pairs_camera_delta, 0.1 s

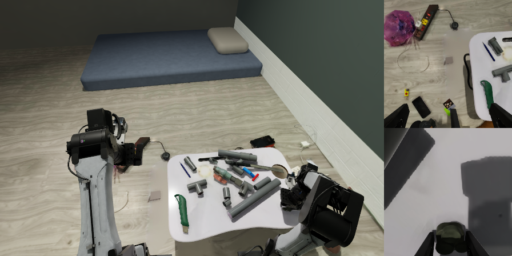R 419 346 830, -2 69 72, 96 20 -17, 38. L -225 99 637, -2 26 97, 100 -2 3, 95. Camera 847, 2 -69 -72

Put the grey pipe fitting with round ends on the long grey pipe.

R: position x=+0 y=+0 z=+0 grip=+12
